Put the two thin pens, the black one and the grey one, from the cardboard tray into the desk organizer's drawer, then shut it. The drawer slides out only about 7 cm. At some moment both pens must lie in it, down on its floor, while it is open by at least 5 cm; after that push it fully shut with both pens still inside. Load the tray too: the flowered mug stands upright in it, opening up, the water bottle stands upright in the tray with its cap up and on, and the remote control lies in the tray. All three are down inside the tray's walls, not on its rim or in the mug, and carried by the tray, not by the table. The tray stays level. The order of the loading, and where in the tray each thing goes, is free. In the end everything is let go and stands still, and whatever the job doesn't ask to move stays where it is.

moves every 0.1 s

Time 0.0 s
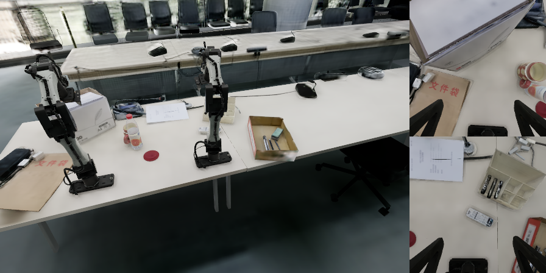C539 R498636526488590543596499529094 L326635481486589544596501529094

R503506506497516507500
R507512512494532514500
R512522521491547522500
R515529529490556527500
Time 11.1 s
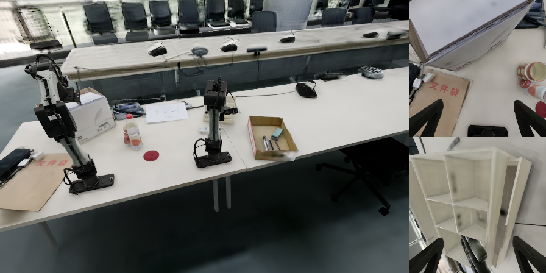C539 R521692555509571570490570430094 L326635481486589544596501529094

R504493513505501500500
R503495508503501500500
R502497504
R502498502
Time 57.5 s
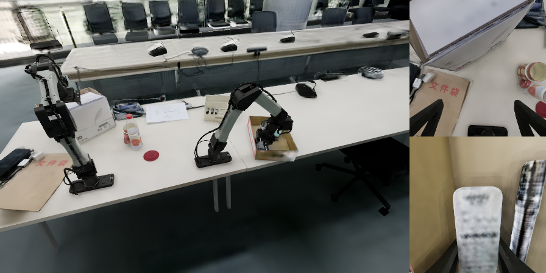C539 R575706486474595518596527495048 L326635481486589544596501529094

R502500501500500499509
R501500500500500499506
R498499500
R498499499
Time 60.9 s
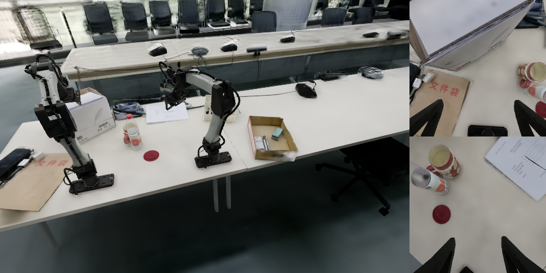C539 R445653505457588519555509583062 L326635481486589544596501529094

R417475494514493509500
R416475492513492510500
R414475490513491511500
R418477490511491511500
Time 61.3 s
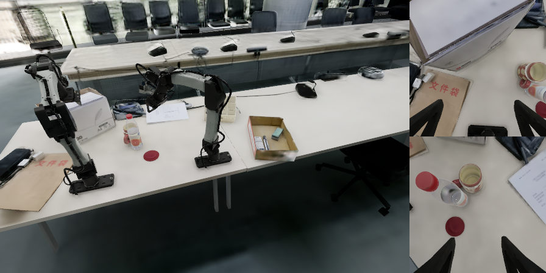C539 R421651497451585517540505592062 L326635481486589544596501529094

R421479490510492511500
R432480493509494511500
R440480494508495511500
R453481497507497510500
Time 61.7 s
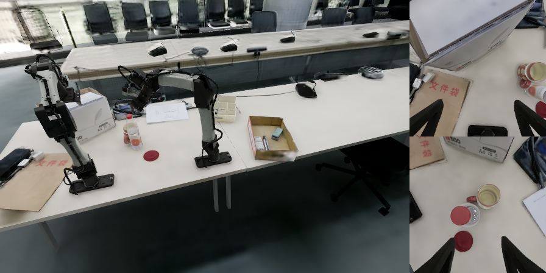C539 R403650492446583513529503596062 L326635481486589544596501529094

R461481500507499509500
R472483503506500508500
R479484505506502507500
R484485507505502507500
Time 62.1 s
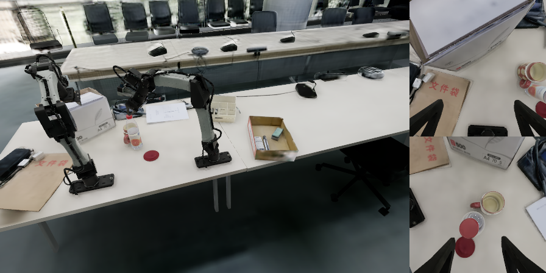C539 R398650491444582513526503596062 L326635481486589544596501529094

R484485507505502507500
R484486506505502507500
R484486506505502507500
R486487505505502506500
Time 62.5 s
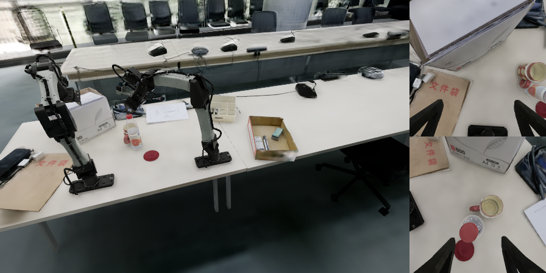C539 R396648491442580515527501596062 L326635481486589544596501529094

R491491504503502504500
R495495503502501502500
R499499502
hold
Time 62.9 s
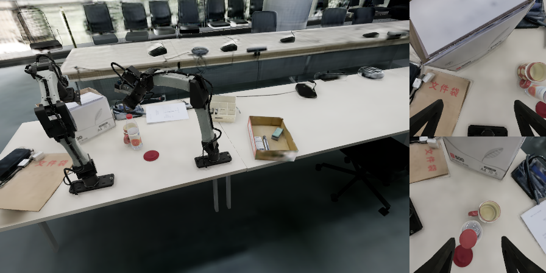C539 R394646492440578518528499596062 L326635481486589544596501529094

hold
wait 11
R498503495499500501500
R495505491500500502500
R493510488
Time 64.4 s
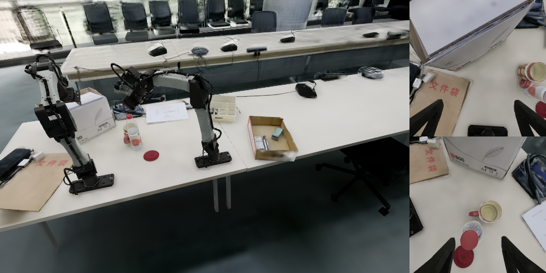C539 R393647491440578517528500596062 L326635481486589544596501529094

R492511487501498503500
R494514492501499503500
R496517498502500504500
R500517499501500503500
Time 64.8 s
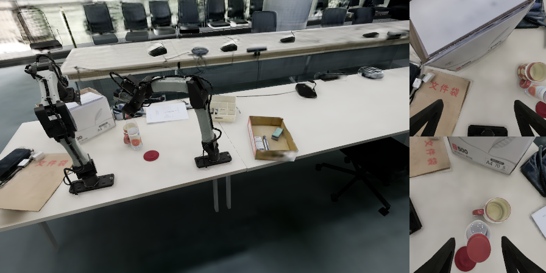C539 R392657488442580515526501597062 L326635481486589544596501529094

R503514499501500502500
R501499499502500504500
R500490499502500505500
R500485499502500505500
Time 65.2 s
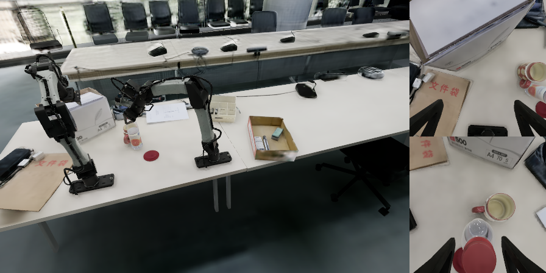C539 R393662488443581515526501597062 L326635481486589544596501529094

R501486499502500505500
R502486499502500504500
R502487499502500504500
R502488499502500503500
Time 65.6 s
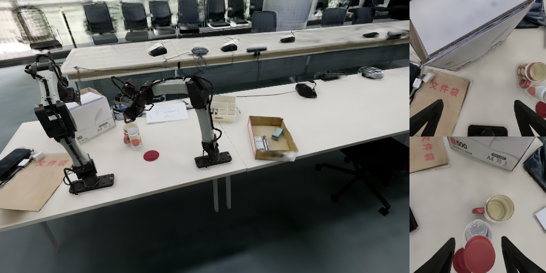C539 R393660488441579516526500597062 L326635481486589544596501529094

R501492500
R500497500
hold
R500502500
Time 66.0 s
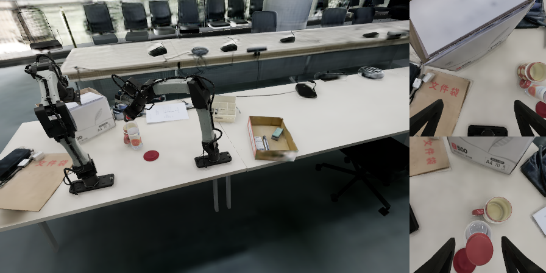C539 R393658488440578517526500596062 L326635481486589544596501529094

R500502500
R500502500
R500502500
R500502500
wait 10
R500502500500500500460
R500501500500500500460
R500501500500500500475
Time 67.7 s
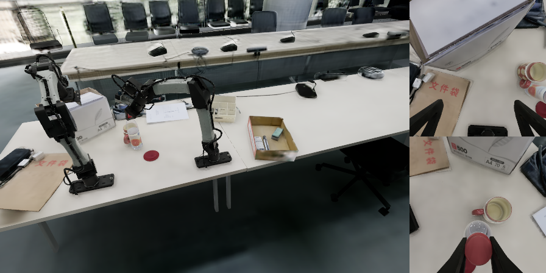C539 R393658488440578517526500596030 L326635481486589544596501529094

R500502500500500500489
R500501500500500500490
R500501500500500500490
R506489500499502497490
R512477501498503494490
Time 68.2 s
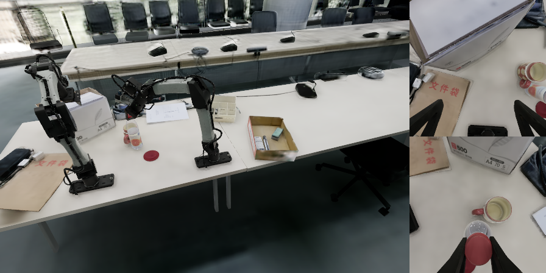C539 R393657488441579517526500596030 L326635481486589544596501529094

R532464511499512496490
R548457521500520499490
R571465529500528499490
R586464535500532501490
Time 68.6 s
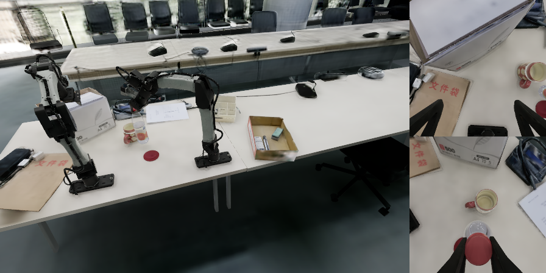C539 R405648492445580525541499591030 L326635481486589544596501529094

R593470536501533501490
R593477534500533499490
R590484531499532498490
R589487530499531498490
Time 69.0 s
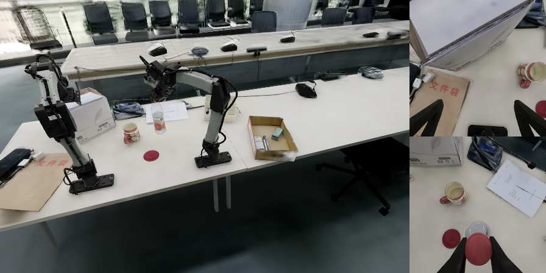C539 R431640503455578542568499574030 L326635481486589544596501529094

R589489529499530498490
R589488528499530498490
R587487527500529499490
R586489525499528499490
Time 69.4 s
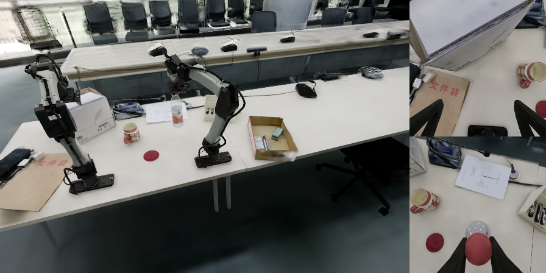C539 R457636515470578555588500548030 L326635481486589544596501529094

R586490522499528499490
R584490519499526499490
R581490514499524500490
R579487510500522500490
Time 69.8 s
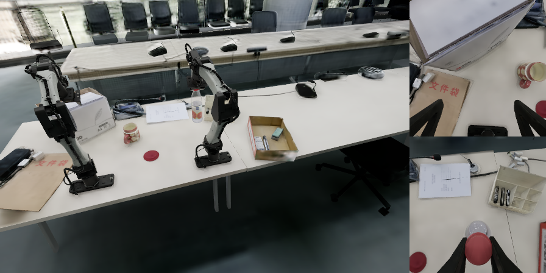C539 R486635525493579561599499513030 L326635481486589544596501529094

R579485504501522501490
R578482499502521501490
R577481491503522501490
R575481485503521501490
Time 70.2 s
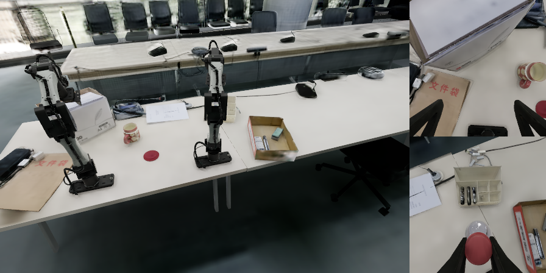C539 R516632526513579559598499480030 L326635481486589544596501529094

R573483477503521500490
R571485472503521500490
R570487468503521500490
R569487467503522500490
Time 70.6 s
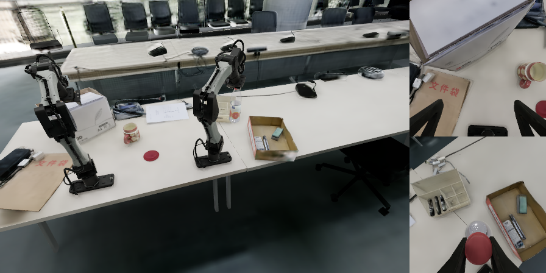C539 R543630516533579553586499449030 L326635481486589544596501529094

R569487465503522499490
R568488465502523499490
R569489463503523499490
R571488463503524497490
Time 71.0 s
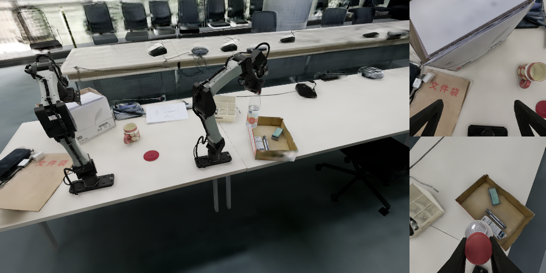C539 R567630502546580538565499424030 L326635481486589544596501529094

R573489462504525497490
R575487463504526495490
R574486465504525493490
R572487466504525493490
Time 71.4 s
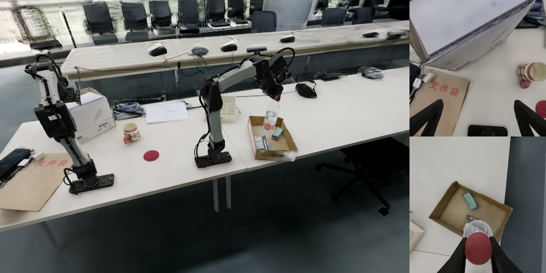C539 R589632490553581524541499409030 L326635481486589544596501529094

R562490471504521492490
R555494475504519492490
R533501484503512494490
R517505491502506495490
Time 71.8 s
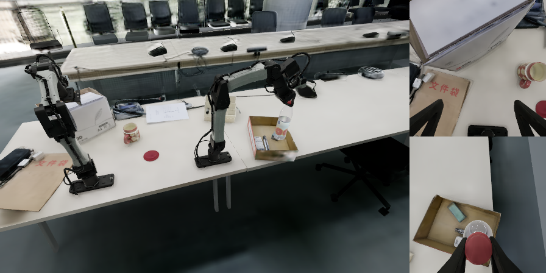C539 R603636483557581515526499404030 L326635481486589544596501529094

R508501496502503495490
R505498497502502496490
R505487496502503494490
R505483497503503493490
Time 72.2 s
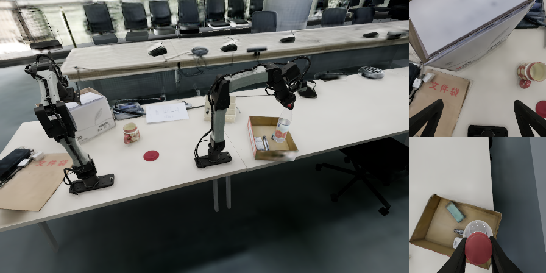C539 R603640483556582515526499403030 L326635481486589544596501529094

R504484496502503494490
R503485496502502494490
R503485496502502494490
R502487497502502495490
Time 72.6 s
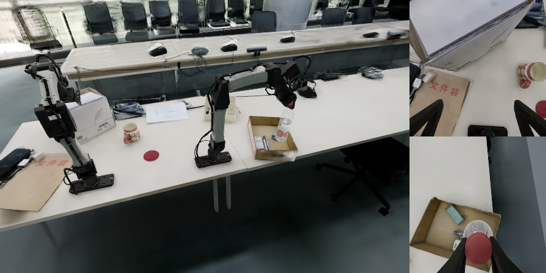C539 R604638483559579515524500403030 L326635481486589544596501529094

R500490498501501497490
R500495500
hold
hold
R505507503501500497490
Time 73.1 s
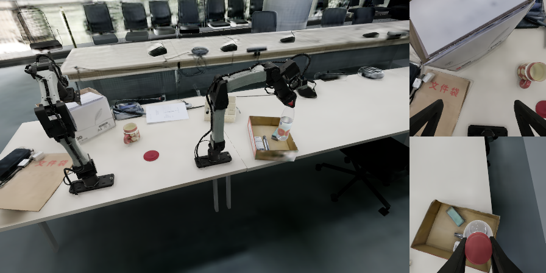C539 R604636482561578515524500403030 L326635481486589544596501529094

R509515505501499495490
R508529506501499496490
R505538507
R503537507500498499490
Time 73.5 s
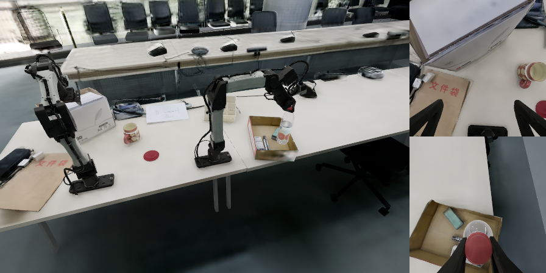C539 R605645482562577515523500403030 L326635481486589544596501529094

R501532506500499499490
R501524506
R500520505500498498490
R498520505500498500490
